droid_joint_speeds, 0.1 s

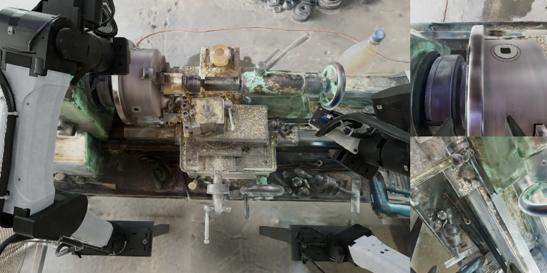R joints 26 70 89 -85 6 -38, 222 -224 1205, 42 9 -90, 81 -48 33, 50. L joints -12 102 127 -87 -6 -11, 382 249 1239, 48 2 -88, 1 -100 -1, 40. Camera 63 45 1709, 31 2 -95, 2 -100 -1

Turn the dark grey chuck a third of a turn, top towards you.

[1.21, -0.13, -0.50, 0.21, 0.40, -0.63, 0.45, 0.05, 0.36, 0.40, -0.06, 0.02, 0.01, 0.57]
